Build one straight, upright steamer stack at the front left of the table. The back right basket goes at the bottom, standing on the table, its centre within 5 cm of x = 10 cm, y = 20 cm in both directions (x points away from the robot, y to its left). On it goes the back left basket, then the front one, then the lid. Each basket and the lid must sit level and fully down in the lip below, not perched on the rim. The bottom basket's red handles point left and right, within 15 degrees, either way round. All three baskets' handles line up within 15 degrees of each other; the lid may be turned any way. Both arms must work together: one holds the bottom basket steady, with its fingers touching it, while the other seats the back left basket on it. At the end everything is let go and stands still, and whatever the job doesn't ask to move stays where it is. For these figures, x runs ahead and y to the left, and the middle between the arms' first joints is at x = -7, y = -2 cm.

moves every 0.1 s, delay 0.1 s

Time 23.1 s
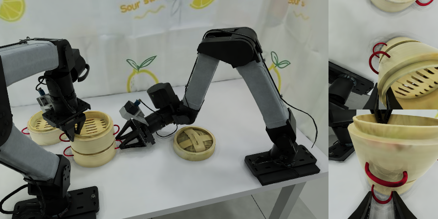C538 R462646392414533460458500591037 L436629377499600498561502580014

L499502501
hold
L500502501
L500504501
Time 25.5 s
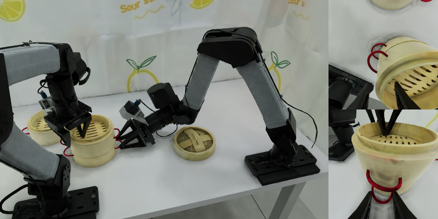C538 R462646392414533460458500591037 L436631378500600497562502579045

hold
hold
R500500500500500500518 L500483503506499500500
R500500500500500500518 L500467505512499499500
R506485503501500501510 L497454513514501500500
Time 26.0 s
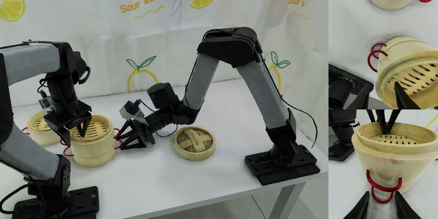C538 R462646392414533460458500591050 L437629378500600499562500579045

R511469506502501502500 L492451516513503500500
R526462511503505499500 L480473535505509503500
R536456516505509496500 L470496552499514506500
R544468518506514491500 L465516566497519508500
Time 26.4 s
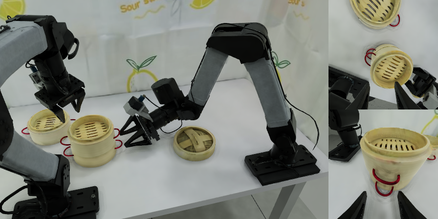C538 R467640393414534462459500591055 L433614386500599513563489577045

R547485518506517485500 L465525575499522508500
R548499518504519480500 L465523577505523508500
R548505518503520478500 L464517578509523509500
R548506519503520479500 L471522561508518508500
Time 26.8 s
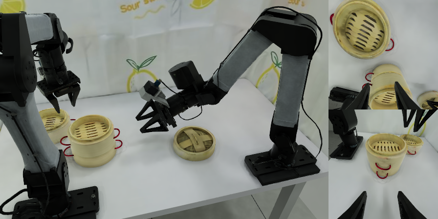C538 R480631397413543476472497596055 L422623406498600505576499565045

R549506518502520479500 L478527542506514506500
R550507517501519479500 L487519523504509504500
R550506517500519479500 L492510513504505503500
R550503516499519479500 L495506507503502503500
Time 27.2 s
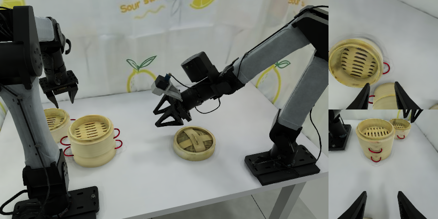C538 R492629402418557492488497599055 L417629419495599509584499554045

R550502516499520479500 L496505504502501502500
R551500515498520479500 L496505502
R551497516497520480500 L496505501
R552498516496520480500 L497505500
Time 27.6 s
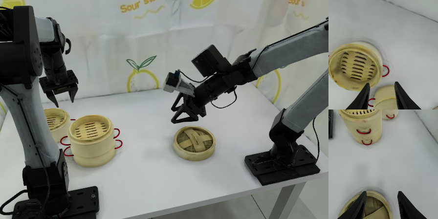C538 R505629406429570505504498600055 L416630420494599511585499552045

R555502514495520478500 L497503500
R549513509494517480500 L498501501
R542521505494515482500
R529516502496510488500
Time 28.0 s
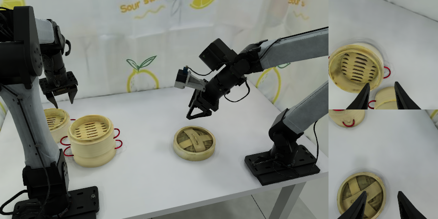C538 R518631411444582512521499598055 L416631420493599511585500552045

R519510501498507492500
R514506501499505495500
R511504501500504496500
R510503500500503497500
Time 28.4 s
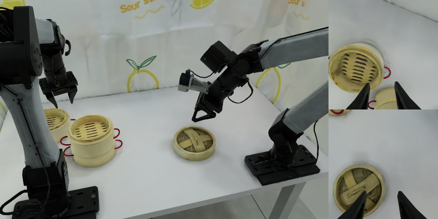C538 R522634411450586513525500597055 L415631420493599511585500553045

R509502500500503497500
R507501500500503498500
R504499501
R502499501
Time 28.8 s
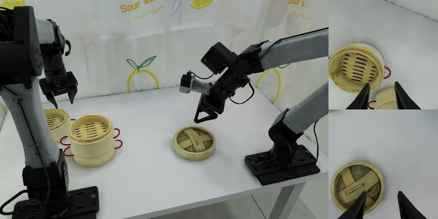C538 R524634411453587514527499596055 L415631420493599511585500553045

hold
hold
hold
hold
R500509500500499500469 L500509500
